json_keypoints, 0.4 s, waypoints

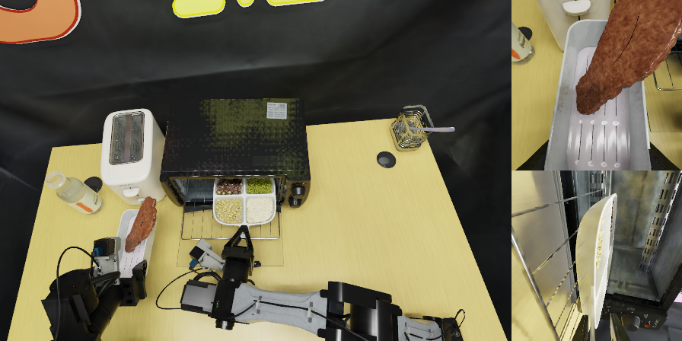R 269 59 97, 95 -23 -23, 24 -1 97, 20. L 208 323 136, 71 -7 -70, -9 -100 1, 72. Camera 75 38 835, 44 -3 -90, -9 -100 -1
{"right": {"points": [155.6, 87.1, 124.6, 264.3, 59.6, 77.4, 273.7, 59.4, 116.3]}, "left": {"points": [122.6, 331.4, 220.2, 203.6, 277.3, 136.3, 211.7, 369.2, 135.5]}}

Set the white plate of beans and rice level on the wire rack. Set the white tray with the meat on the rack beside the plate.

{"right": {"points": [145.9, 89.1, 124.9, 251.9, 62.6, 69.8, 264.8, 61.6, 116.2]}, "left": {"points": [122.6, 331.4, 220.0, 204.1, 284.3, 136.0, 211.0, 362.2, 135.4]}}
